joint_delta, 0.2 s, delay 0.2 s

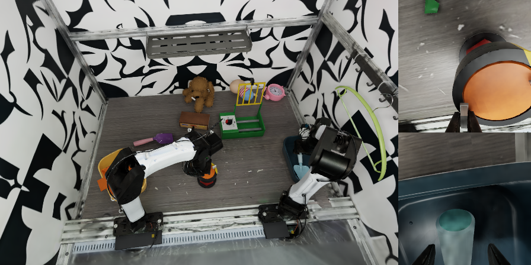R joints -34 97 53 -35 -5 -23, 269 -469 29, 19 -4 -98, -18 -98 1, 51. L joints -61 98 76 -67 0 -47, 163 42 112, 0 0 -100, -20 -98 0, 6. Camera -181 50 940, 56 -3 -83, -8 -100 -2

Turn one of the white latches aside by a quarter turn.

R501500500500500500499 L503501494505504144495
